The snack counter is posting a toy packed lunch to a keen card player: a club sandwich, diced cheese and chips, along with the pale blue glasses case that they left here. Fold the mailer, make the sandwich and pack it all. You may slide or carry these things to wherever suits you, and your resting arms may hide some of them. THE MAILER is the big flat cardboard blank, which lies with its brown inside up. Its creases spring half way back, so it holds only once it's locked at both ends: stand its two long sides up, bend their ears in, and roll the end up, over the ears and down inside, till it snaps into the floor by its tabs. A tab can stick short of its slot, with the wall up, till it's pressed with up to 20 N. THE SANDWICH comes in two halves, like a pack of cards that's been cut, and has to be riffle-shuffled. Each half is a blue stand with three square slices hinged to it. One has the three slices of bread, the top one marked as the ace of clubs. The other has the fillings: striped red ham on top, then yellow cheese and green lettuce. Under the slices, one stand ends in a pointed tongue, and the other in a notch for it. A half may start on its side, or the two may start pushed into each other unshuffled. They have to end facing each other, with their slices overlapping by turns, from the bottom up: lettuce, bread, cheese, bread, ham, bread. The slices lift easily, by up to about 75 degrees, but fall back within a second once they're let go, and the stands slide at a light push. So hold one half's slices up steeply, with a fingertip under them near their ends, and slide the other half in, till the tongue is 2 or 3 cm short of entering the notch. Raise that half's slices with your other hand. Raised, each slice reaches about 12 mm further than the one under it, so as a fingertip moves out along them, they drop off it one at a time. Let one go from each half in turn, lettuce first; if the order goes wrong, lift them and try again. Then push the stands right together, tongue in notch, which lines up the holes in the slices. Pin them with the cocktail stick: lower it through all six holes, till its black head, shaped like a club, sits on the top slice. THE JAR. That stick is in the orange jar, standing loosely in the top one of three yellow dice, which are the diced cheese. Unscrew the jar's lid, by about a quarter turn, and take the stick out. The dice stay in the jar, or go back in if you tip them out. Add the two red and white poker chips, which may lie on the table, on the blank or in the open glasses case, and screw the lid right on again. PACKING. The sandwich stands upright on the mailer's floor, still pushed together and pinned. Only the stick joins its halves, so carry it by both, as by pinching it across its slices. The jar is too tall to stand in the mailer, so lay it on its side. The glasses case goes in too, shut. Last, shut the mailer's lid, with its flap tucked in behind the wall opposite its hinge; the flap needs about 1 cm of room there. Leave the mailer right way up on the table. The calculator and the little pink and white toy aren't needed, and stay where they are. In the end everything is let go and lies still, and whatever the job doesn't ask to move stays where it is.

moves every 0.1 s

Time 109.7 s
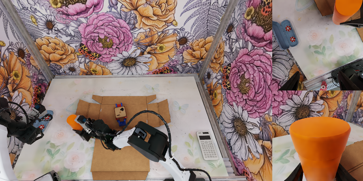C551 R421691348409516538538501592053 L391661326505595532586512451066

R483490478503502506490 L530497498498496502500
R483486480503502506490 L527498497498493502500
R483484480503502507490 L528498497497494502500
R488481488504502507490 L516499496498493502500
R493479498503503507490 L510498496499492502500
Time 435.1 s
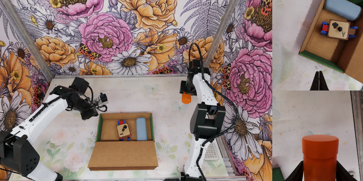C551 R577683396506596528598499479053 L450677356538592514540497408000

L452504516506488498500
L452504516506488498500
L452505514505488498500
R486497496501499500490 L452504513505488498500
R472493491502498499490 L451504512505488499500
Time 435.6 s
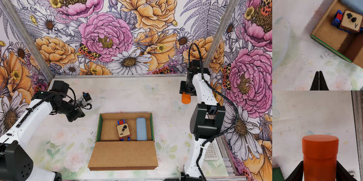C551 R576685395506596527598499480053 L431678356539589522557495418000

R461488487503497499490 L451504511505489499500
R458482487505497499490 L450503511506489500500
R462480488506499498490 L449503511506489500500
R466486487505500498490 L448503510506489501500
R478491491503502498490 L460502510505492502500
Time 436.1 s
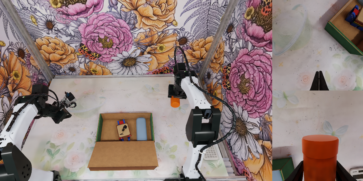C551 R559683389504596527599500487053 L415679356538588529569494428000

R476493491503501498490 L475502509504496502500
R474491490503501498490 L487503509504499503500
R467491486503500498490 L490503509503500503500
R461488485503499499490 L490503509503500503500
R462487484503500499490 L489503509503499503500
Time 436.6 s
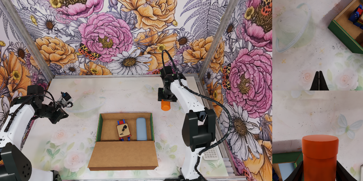C551 R544684384503596526600499491053 L411678356538587532571495430000

R465488484503501499490 L489503509503499503500
R466489482502501498490 L490503509503499503500
R466490481502501498490 L490503509503499503500
R466490481502501498490 L490503509503499503500
R467489482502501498490 L489503509503499503500
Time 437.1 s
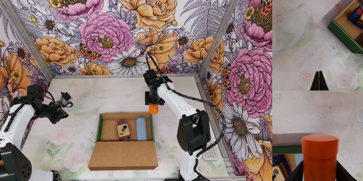C551 R526683379502596527600499497053 L411678356538587532571495430000

R467488482502501498490 L489504509503499503500
R467487484503501498490 L491504508502499503500
R466486486504501498490 L491504507502499503500
R464487489504501499490 L491504507502499503500
R465490491503502498490 L491504507502499503500
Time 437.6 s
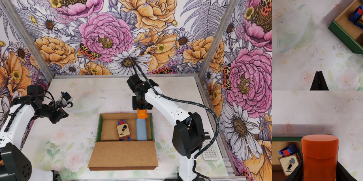C551 R508681370500596529600499502053 L411678357538587533571496429000

R465496492502503498490 L491504507501499503500
R465502491502503497490 L491503507501499503500
R471504491502503497490 L491503507501499503500
R470504491502504497490 L491503507501499503500
R469504493502504498490 L491503507501499503500
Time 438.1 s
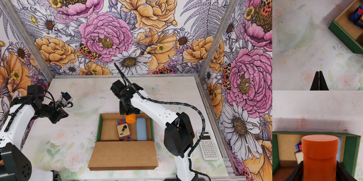C551 R494682364500596528600499504053 L411678357538587533571496429000

R474503495502504498490 L491503507501499503500
R472506493502504497490 L491503506
R471506492502504497490 L492503506
R473504494503504497490 L494503505
R471506492502504497490 L495503504
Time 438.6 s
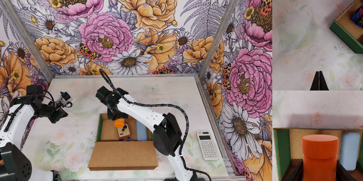C551 R478686359500596529600499504053 L410678358537586534571497429000

R473506492502504497490 L495503504
R475505494502504497490 L495503504
R479505494502503497490 L494504503
R484503496502503497490 L495503503
R489502499503503498490 L496501502
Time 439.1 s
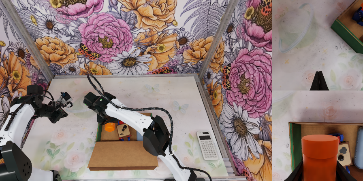C551 R466688355499596529600500503053 L409679358536587533571497429000

R492501500503503498490 L497500501
R494501501502503497490 L497500501
R493501502503503498490 L497500501
R495502502503502497490 L497500501
R497503500502502497490 L498500501
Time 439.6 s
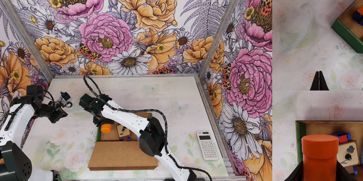C551 R462689354499596529600501502053 L409679358536587533571498430000

R496502501502502497490 L498500501
R496501502502502498490
R500501502502502497490
R503500502502502497490
R503500503502501497490
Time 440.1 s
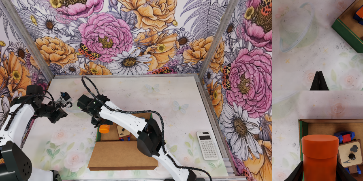C551 R460689354499596529600501501053 L409679358536587533571498430000

R503500504503501497490
R503499504503501497490
R503500504503501497490
R503500504503501497490
R503500504503501497490
R503500504503501497490
R503500504503501497490
R502500503502501498490
R501500502
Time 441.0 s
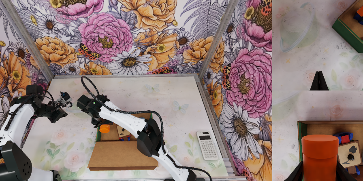C551 R460689354501595530600499501053 L409679358535587534571498430000

hold
hold
hold
R498506500501500501490
R494512500502500502490
R495518497
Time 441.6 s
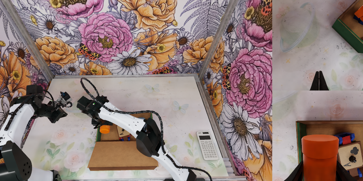C551 R460693354502595530600497500053 L409679358535587534571498430000

R496516495502499503490
R497511497502500504490
R496504500503500506490
R495499503504500507490
R496499503504500507490
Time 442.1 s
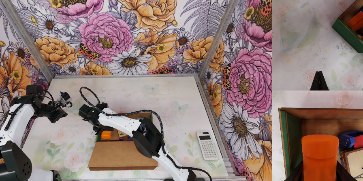C551 R460705352505596529600495501053 L409679358535587534571498430000

R498501502503500506490
R498503501503500505490
R498497502503500505490
R498495502503500505490
R498495501502500504490
